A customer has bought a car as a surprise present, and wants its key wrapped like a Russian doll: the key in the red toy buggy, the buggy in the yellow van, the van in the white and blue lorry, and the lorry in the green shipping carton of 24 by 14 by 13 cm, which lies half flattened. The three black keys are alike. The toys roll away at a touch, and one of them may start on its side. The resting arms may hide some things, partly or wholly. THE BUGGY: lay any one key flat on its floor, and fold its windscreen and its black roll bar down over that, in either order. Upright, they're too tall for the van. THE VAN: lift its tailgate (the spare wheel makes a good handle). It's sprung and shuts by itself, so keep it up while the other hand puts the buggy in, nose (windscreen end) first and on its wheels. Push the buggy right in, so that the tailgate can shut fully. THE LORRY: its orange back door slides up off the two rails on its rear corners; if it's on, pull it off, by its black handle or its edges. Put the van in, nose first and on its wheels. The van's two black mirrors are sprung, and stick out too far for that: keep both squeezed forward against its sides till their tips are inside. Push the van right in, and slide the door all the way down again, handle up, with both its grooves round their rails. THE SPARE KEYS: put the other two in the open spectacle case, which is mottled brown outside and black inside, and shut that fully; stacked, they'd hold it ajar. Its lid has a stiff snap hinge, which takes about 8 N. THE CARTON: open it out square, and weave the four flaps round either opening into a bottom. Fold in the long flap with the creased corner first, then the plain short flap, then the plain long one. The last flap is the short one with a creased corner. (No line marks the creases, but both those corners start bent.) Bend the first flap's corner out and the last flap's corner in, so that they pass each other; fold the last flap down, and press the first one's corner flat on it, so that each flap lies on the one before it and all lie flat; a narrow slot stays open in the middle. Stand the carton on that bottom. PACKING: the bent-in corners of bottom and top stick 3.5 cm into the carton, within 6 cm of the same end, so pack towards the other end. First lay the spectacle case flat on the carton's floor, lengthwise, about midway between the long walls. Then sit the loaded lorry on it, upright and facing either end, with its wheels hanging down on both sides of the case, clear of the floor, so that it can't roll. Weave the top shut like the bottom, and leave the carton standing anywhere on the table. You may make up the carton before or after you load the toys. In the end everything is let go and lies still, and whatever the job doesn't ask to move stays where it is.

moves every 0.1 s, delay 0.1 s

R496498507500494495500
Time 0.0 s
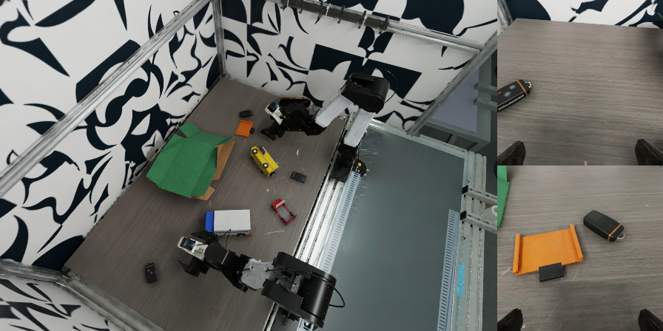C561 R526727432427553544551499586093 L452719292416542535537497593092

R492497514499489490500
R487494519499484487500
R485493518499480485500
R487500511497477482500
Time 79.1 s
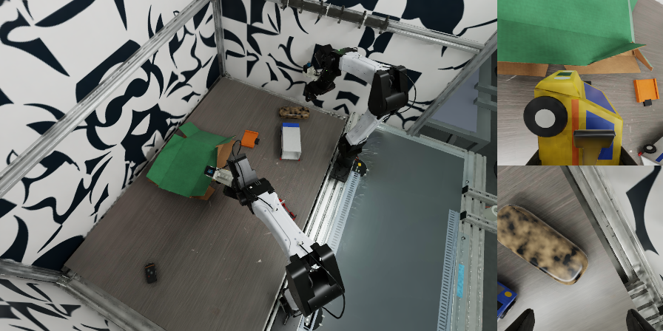C561 R579708455486597521583500555074 L489697345466577554536457583049

L477481482519493499490
L479479488517494500490
L479479490518495501490
L479480490519495500490
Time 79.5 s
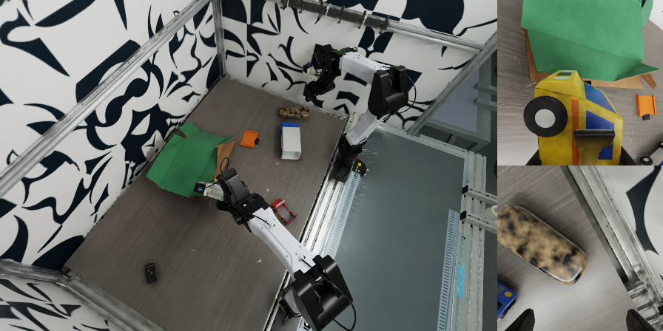C561 R579708455486597521583500555074 L482698336462573557525449582049

L476484483519494500490
L480482489517495501490
L480482491518495502490
L479484491519495502490
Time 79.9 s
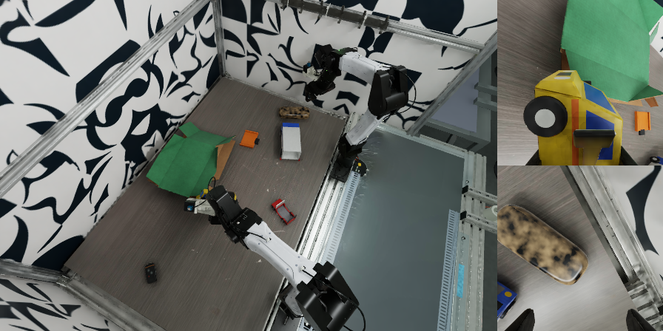C561 R579708455486597521583500555074 L475700327458569559515442580049

L475487484520494501490
L470489480520492501490
L470489482521492502490
L474488487521493504490
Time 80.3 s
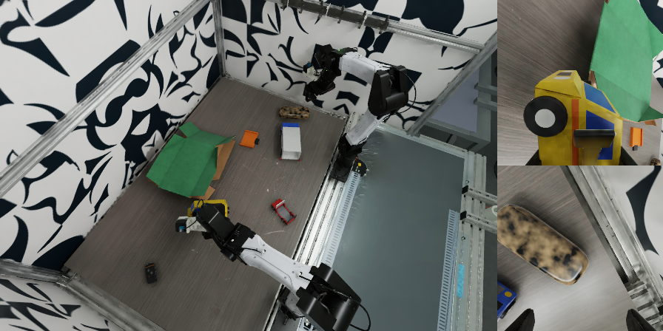C561 R579708455486597521583500555074 L467704317453564561502432573049

L474490488522493504490
L473493488522492504490
L474493491520494504490
L475501493520493504490
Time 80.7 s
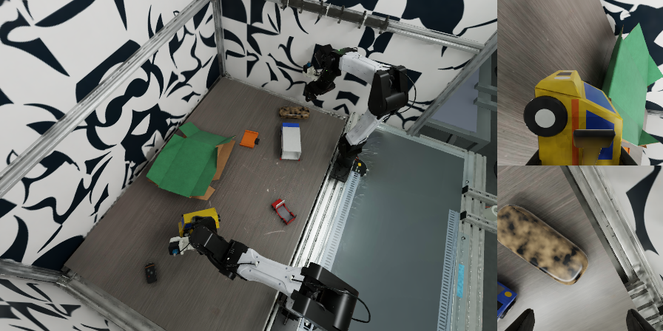C561 R579708455486597521583500555074 L460708308446557562490423563049

L476505494521492504490
L480503496519493504490
L481502498518494505490
L481496502517495508490
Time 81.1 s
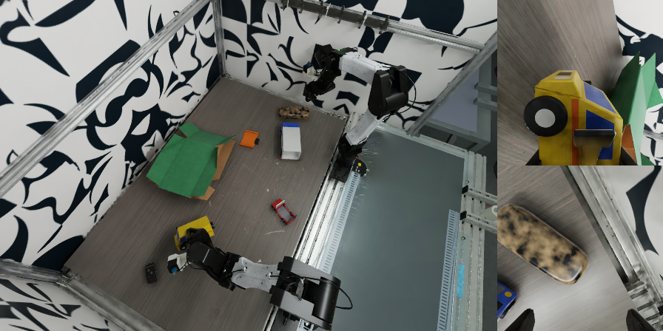C561 R579708455486597521583500555074 L455718301441553561477417551049

L483496503516496508490
L487492505513498508490
L489489507511500509490
L490487508509501510490
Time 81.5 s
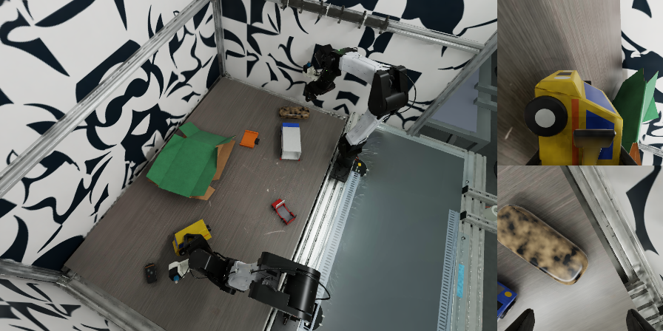C561 R579708455486597521583500555074 L453724299437549560472414542049

L492491508507502509490
L494492507506502507490
L495492506505503507490
L495492506505503507490
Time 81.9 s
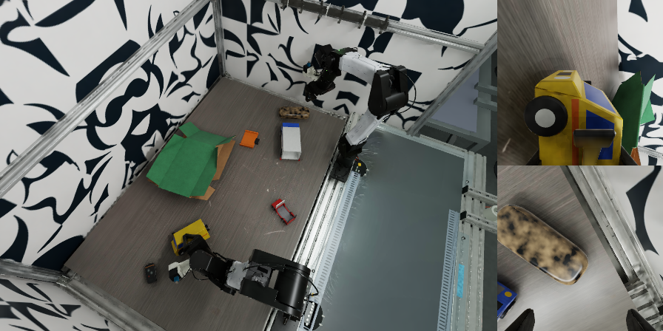C561 R579708455486597521583500555074 L451726300435546561474411538049

L496494506504503507490
L497495507504503506490
L499497507504503505490
L500497506503503504490
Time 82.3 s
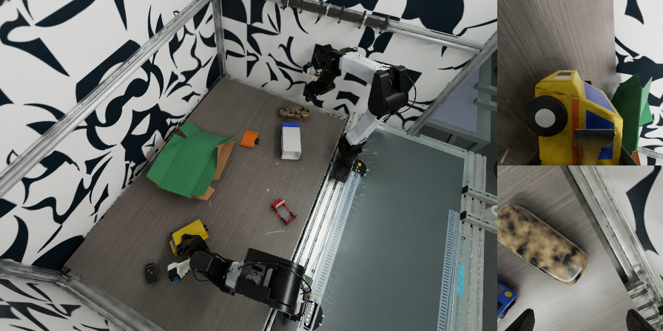C561 R579708455486597521583500555074 L450726300434543561476410537049

L501496506503503503490
L502496506503503503490
L502497506503503503490
L502496506502503503490
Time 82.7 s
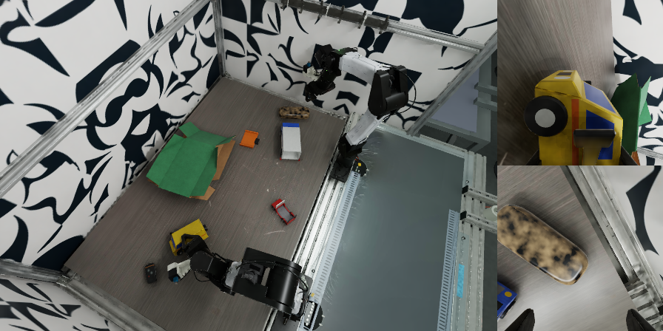C561 R579708455486597521583500555074 L449727300433542562477410536049

L501496506502504502490
L501496506502504502490
L502496506502504502490
L501496506502504502490
L501496506502504502490
L502496506502504502490
L502496506502504502490
L501496506502504502490
L501496506502504502490
L501496506502504502490
L502496506502504502490
L502496506502504502490
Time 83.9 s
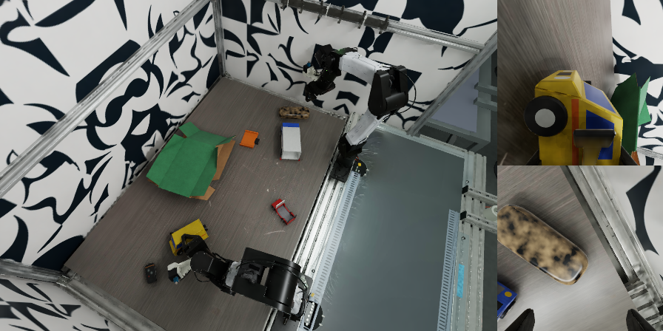C561 R579708455486597521583500555074 L450727300433541562478409536049

L501496505502503502490
L500496504502503502490
L500496504501502502490
L500497504501502502490
L500497504501502502490
L500497504501502502490
L500496504501502502490
L500497504501502502490
L500497504501502502520
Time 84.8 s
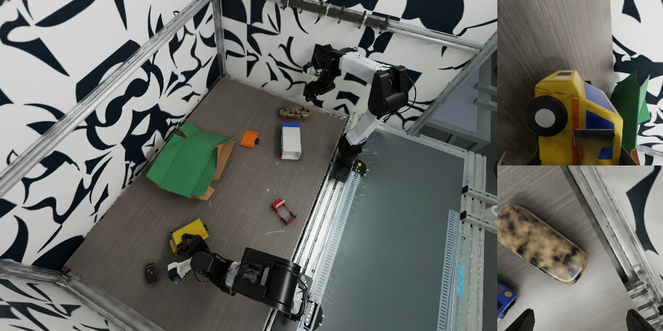C561 R579708455486597521583500555074 L450727300434541563478409536049

L500496504501502502520
L500497504501502502515
L500497504501502502500
L500497504501502502500
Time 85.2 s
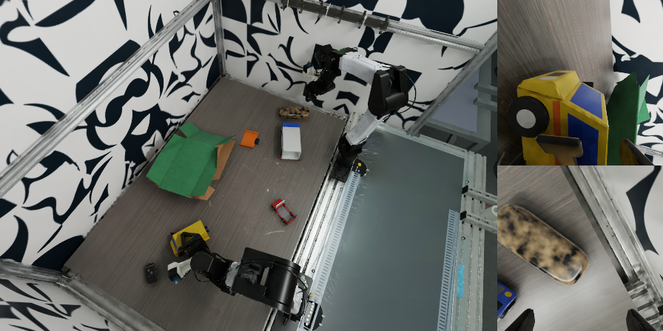C561 R579708455486597521583500555074 L450726300434541563478409536067

L500497504501502502500
L503494498501502502500
L506491493501502502500
L509489487
L510484484501502503500
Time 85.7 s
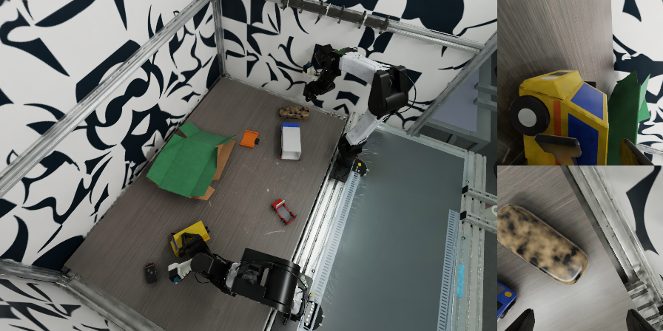C561 R579708455486597521583500555074 L451727299434541563478409535067

L512476481500502503500
L515473478499502502500
L513476479494504502500
L510484482490505501500
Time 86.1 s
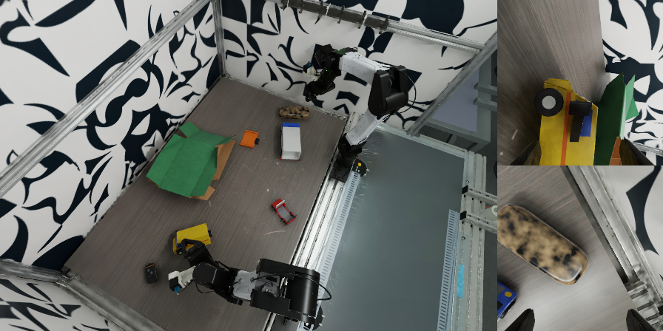C561 R579708455486597521583500555074 L453718292432537563481408534067

L504500487483507499500
L497507491478508499500
L492506493475510501500
L491506491473510502500
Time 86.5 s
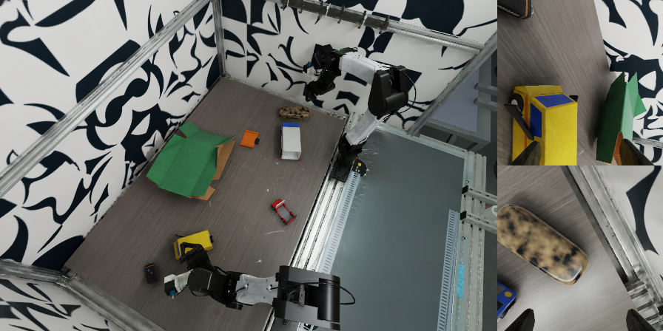C561 R579708455486597521583500555074 L452715288434544561486413548067

L491508489472510502500
L491510487472510501500
L491511486472511500500
L491512486472512499500
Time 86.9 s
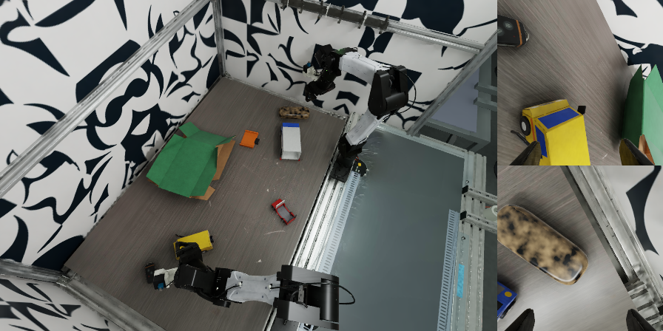C561 R579708455486597521583500555074 L448714287437555555496427568067

L492511486472513498500
L493511486473514498500
L494511486473515498500
L495511486474515497500
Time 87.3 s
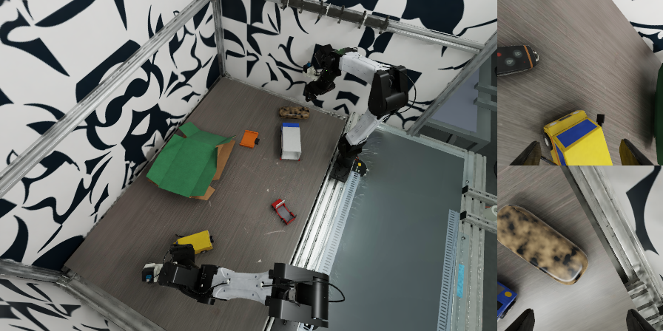C561 R579708455486597521583500555074 L443715285443566548506445583067

L495510486474516496500
L495509486475517496500
L496508486476518496500
L497509486476519495500
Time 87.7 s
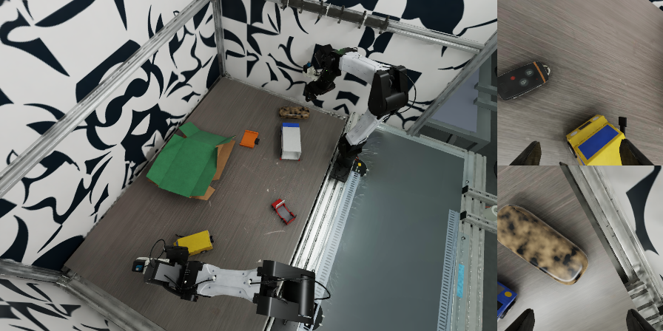C561 R579708455486597521583500555074 L438716282450576540519465592067

L497508486477520494500
L497508486477520493500
L498508485478521493495
L500508485479521492495
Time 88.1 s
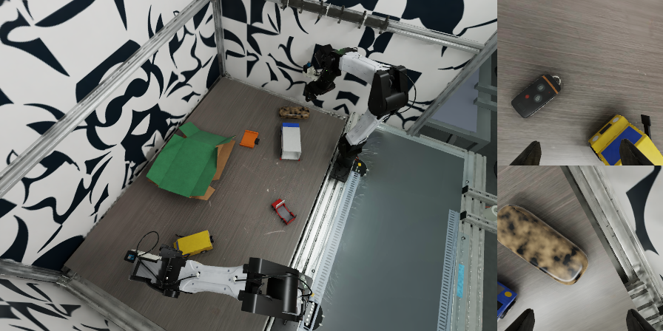C561 R579708455486597521583500555074 L433717280458585532536483592066

L501508485480521491500
L501507485480522491500
L502506485481522490500
L503506485481523489500
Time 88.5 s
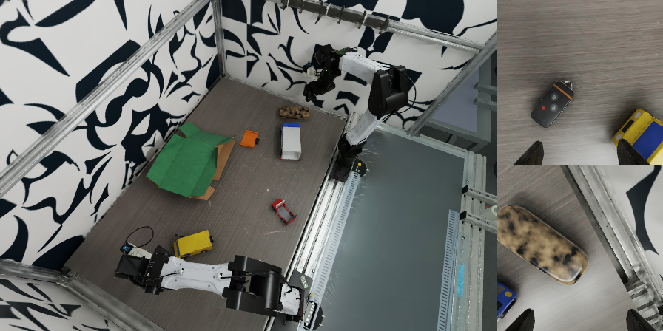C561 R579708455486597521583500555074 L429717278466591524554497584063

L503506485482523488500
L504507485483524488500
L506507485484524487500
L507506485484524486500
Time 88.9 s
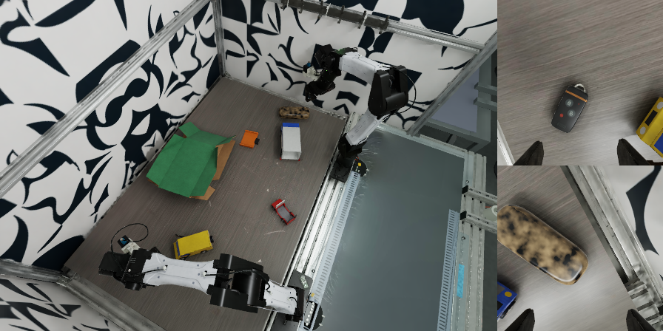C561 R579708455486597521583500555074 L424718276475595516571507570063

L511505487488517487500
L512505488489516487500
L514505488490515487500
L510504489491516488500
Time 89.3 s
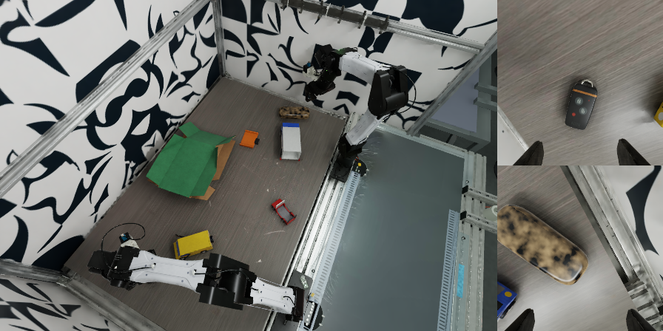C561 R579708455486597521583500555074 L422718274483598510583509556063

L510505489491515487500
L511505489491515487500
L512504490492514487500
L515504491492513487500
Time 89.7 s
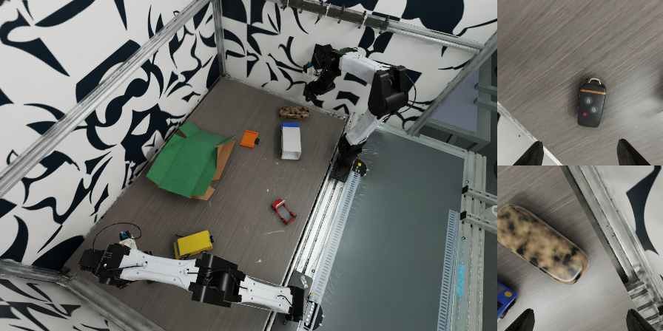C561 R579708455486597521583500555074 L419718273488599505590509543063

L517504492494509488500
L519504493495505489500
L520504494497503490500
L517503495497502492500
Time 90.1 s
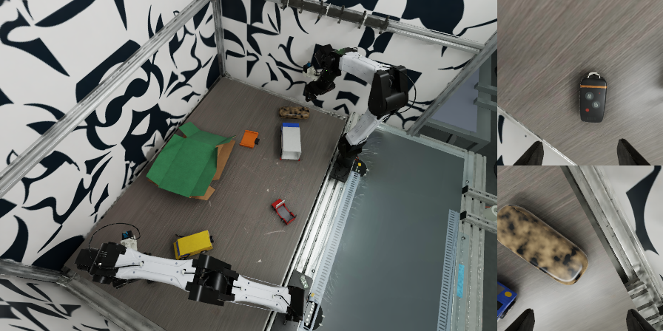C561 R579708455486597521583500555074 L419719272493600502593506535063

L514503496498501493500
L513502496498501493500
L513502496498500493500
L513502496498500494500
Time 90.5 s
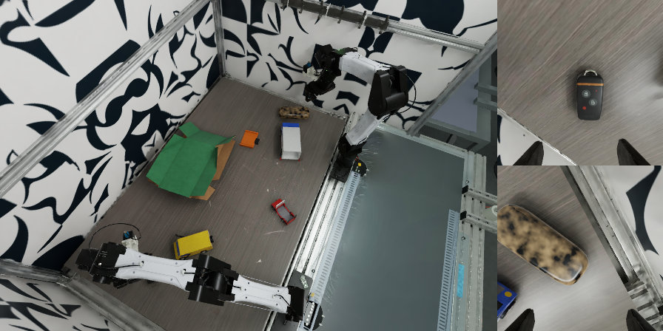C561 R579708455486597521583500555074 L419719272493600502594506534063

L513504496498500494500
L514504496498500493500
L513503496498500494500
L512502496498500494500
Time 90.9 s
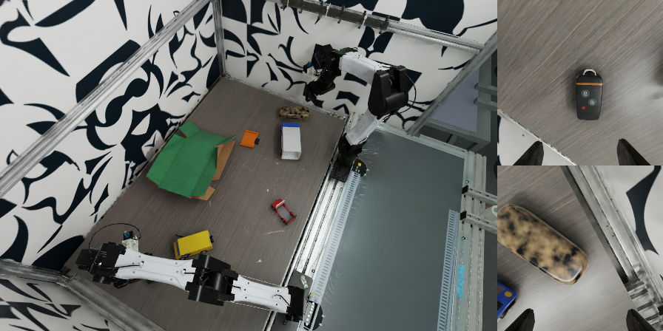C561 R579708455486597521583500555074 L420719271494600501594505534063

L512502496498500494500
L512502496498500494500
L512502496498500494500
L512502496498500494500
L511502497499500495500
L508502498499500496500
L505502498
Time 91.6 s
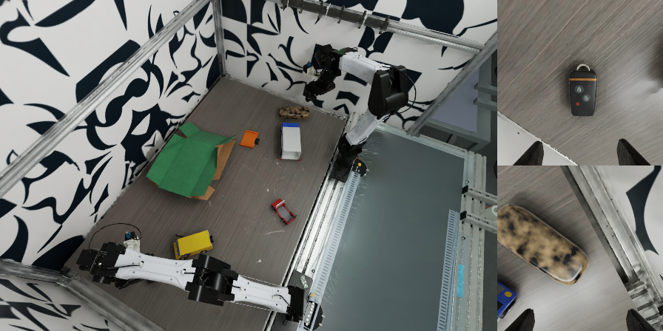C561 R579708455486597521583500555074 L422719271497600500594503534063

L504502499
L503502499
L502502499
L502502499
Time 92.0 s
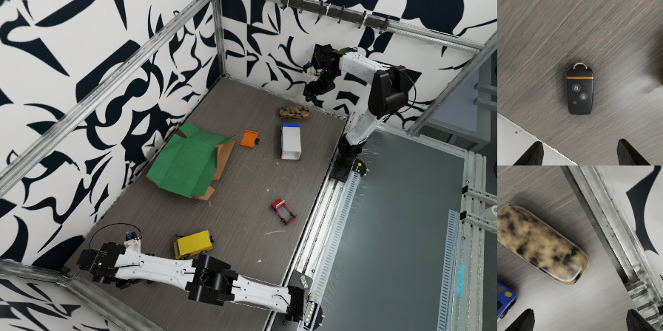C561 R579708455486597521583500555074 L422719271498600500594502534063

L502501499
L502502499
L499513506
L496523511
L495527513
L496529512
L497526511
L498523510
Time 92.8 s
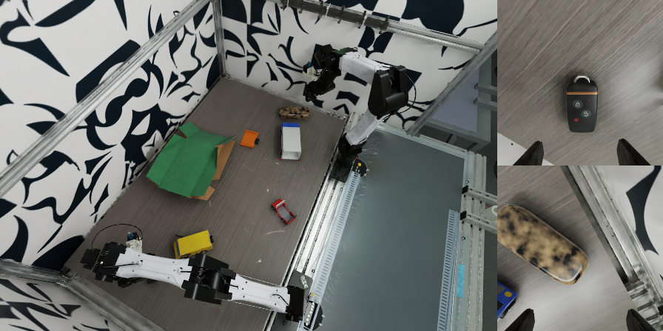C561 R579708455486597521583500555074 L421726272499600500594501534063

L497519508
L499518506
L500517506
L501516505
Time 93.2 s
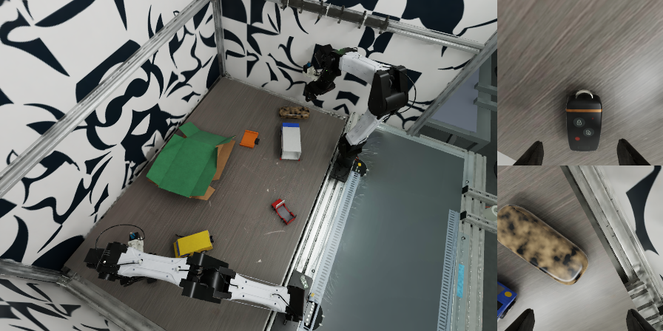C561 R579708455486597521583500555074 L420730273499600500594501534063

L500513506
L500512506
L501514505
L503514505
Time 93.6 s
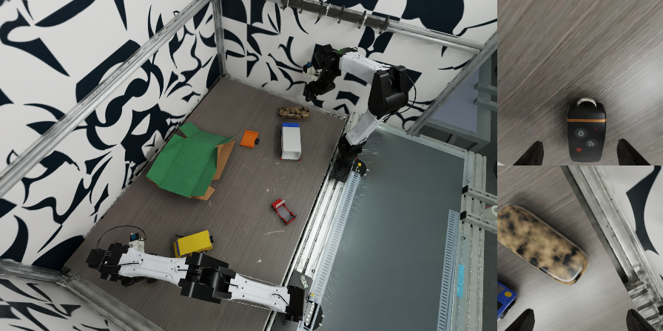C561 R579708455486597521583500555074 L420732273498600500594502534063

L503511505
L502508505
L502506505
L503506505
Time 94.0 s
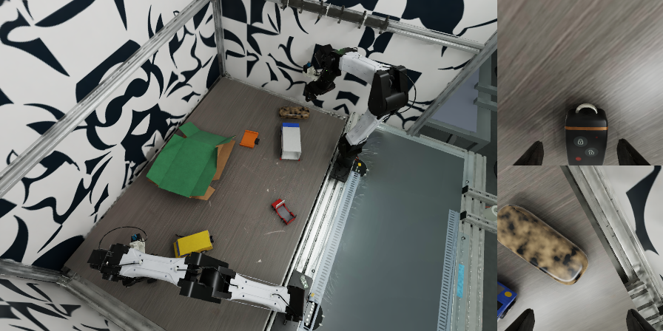C561 R579708455486597521583500555074 L420734273498600500594502534063

L503506505
L503506505
L503506505
L503506505
L503506505
L503506505
L503506505
L503506504
L503506503
L503506502
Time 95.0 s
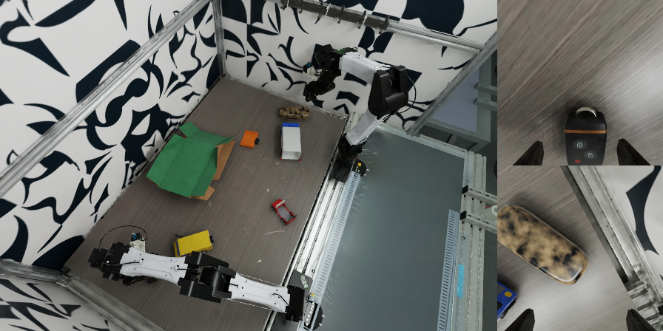C561 R579708455486597521583500555074 L420734274498600500594502534063

L503506502
L503505502
L503505502
L503505502
L503505502
L503505502
L503505502
L503505502
L502504502
L501502503
L500501502
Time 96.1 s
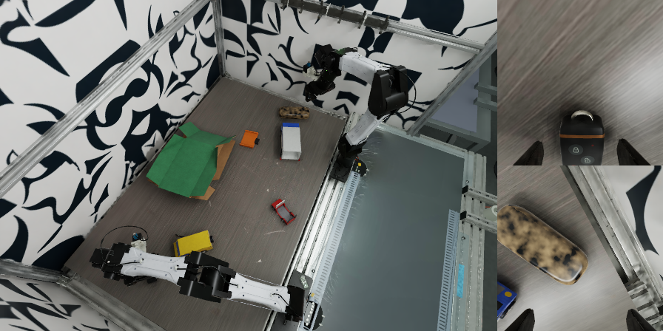C561 R579708455486597521583500555074 L420735274499600500594501534063

L500501502
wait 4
L500500501500499500460
L500500501500499500460
L500500500500499500473
L500499500500500501487
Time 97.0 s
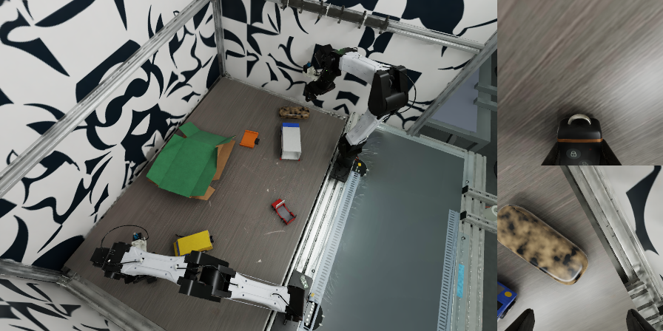C561 R579708455486597521583500555074 L420736274499600500594501535031

L499499500500500501487
L499499500500500501487
L501486501
L503472501
L517456507501498500490
L529442513501497501490
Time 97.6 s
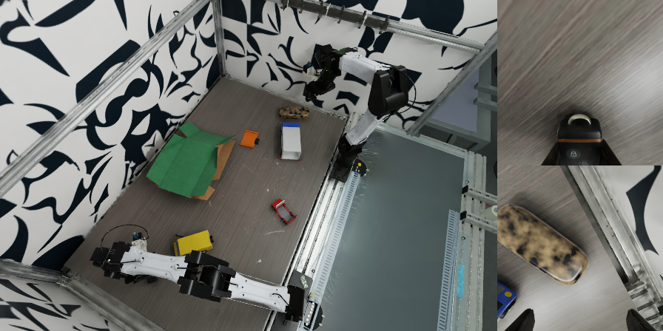C561 R579708455486597521583500555074 L421735275500600499594500535031

L539441516501496501490
L542442518501496503490
L539449517501496504490
L526466509501496503490
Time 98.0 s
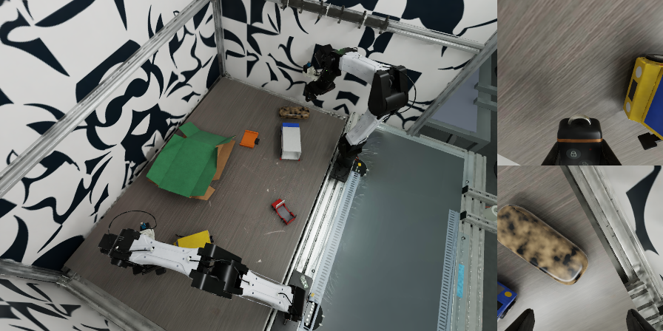C561 R579708455486597521583500555074 L433722280502600499593499537031

L525473509501496503490
L529475509501495503490
L537472512501495503490
L525469512502497506490
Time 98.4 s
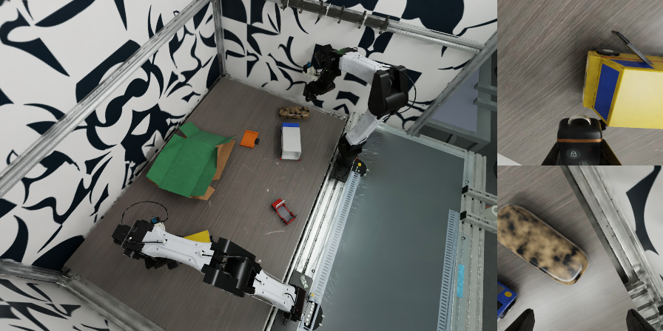C561 R579708455486597521583500555074 L443719284505600498592496539031

L523470514503497507490
L526474513503496506490
L535477514502496504490
L526478512502497504490
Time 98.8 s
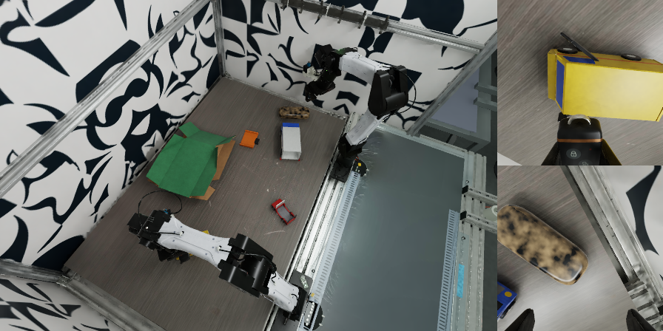C561 R579708455486597521583500555074 L453714289503600498591498541031

L526477513502497505490
L529479512502495505490
L538480513502495504490
L528480511502496504490
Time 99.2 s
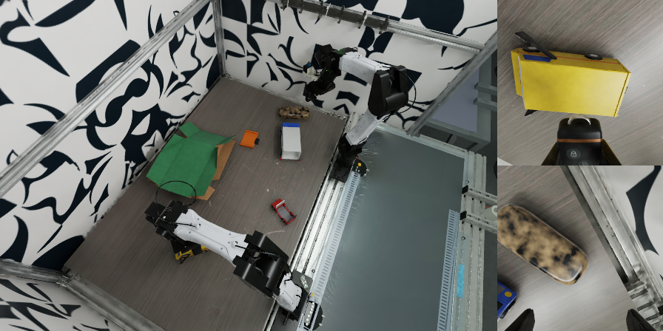C561 R579708455486597521583500555074 L463712294503600498591498542031

L526481512503496505490
L529484511503495504490
L538485512502495503490
L528484511503496504490
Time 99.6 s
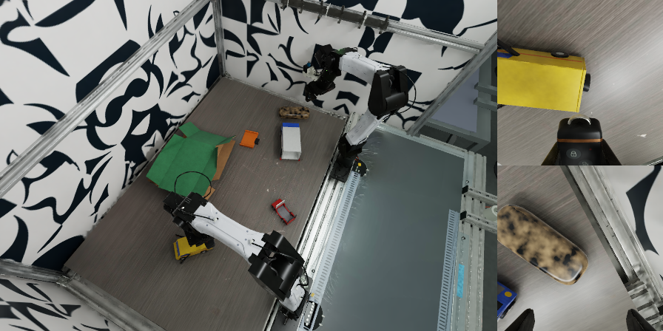C561 R579708455486597521583500555074 L473710298502600498590499544031

L527484512503496504490
L530486511503495503490
L537488513502495503490
L529487511503496503490
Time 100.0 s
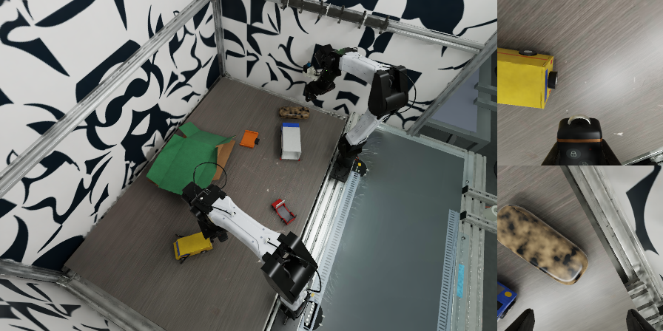C561 R579708455486597521583500555074 L484708303502600498589499545031

L528488510503495503490
L530489510503494503490
L537491512502494502490
L529490511503496503490
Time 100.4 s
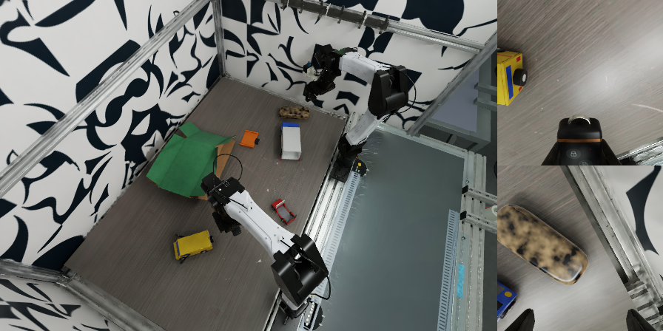C561 R579708455486597521583500555074 L494707308502600498589499546031

L527490510503494503490
L529492510503493502490
L536493513503494502490
L528492510504495502490
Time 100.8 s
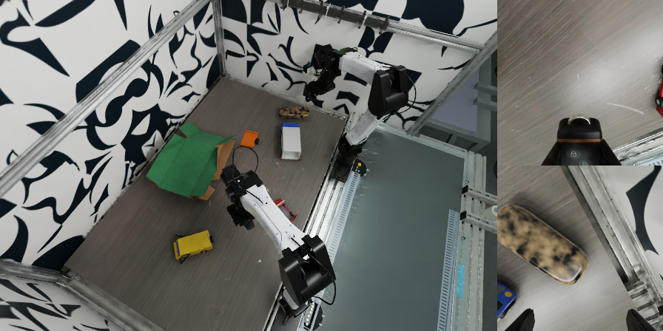C561 R579708455486597521583500555074 L505708313501600498588500547031

L526493510504494502490
L528494512504493502490
L535496515504494502490
L528496511504495502490
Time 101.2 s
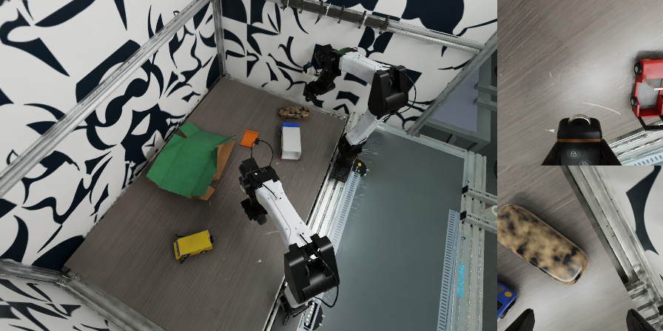C561 R579708455486597521583500555074 L516708318501600498587500549031

L525499510503494501490
L527501512503493501490
L531503514503493501490
L527504512502495501490
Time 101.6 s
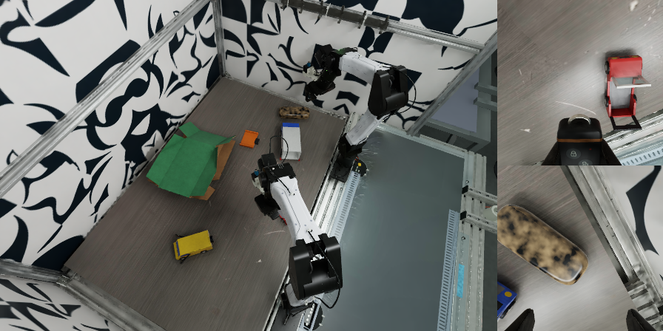C561 R579708455486597521583500555074 L524709321501600500586500551031

L519508510502494501490
L514509508502493501490
L512509507502494500490
L511508507502496500490
